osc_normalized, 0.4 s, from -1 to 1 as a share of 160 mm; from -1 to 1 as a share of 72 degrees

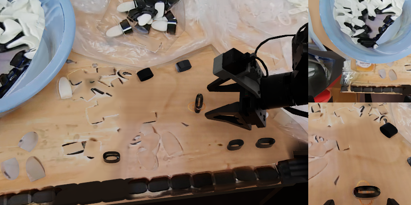R 327 -169 39, 19 82 -53, 96 -26 -6, 55. L 274 282 310, 44 2 -90, 3 -100 -1, 92. Camera 2 3 699, 45 -9 -89, -11 -99 4

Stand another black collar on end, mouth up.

[-0.001, -0.003, 0.002, -0.003, 0.001, 0.001, -0.22, 0.000, 0.000, 0.000, 0.000, 0.000, 0.000, -1.00]
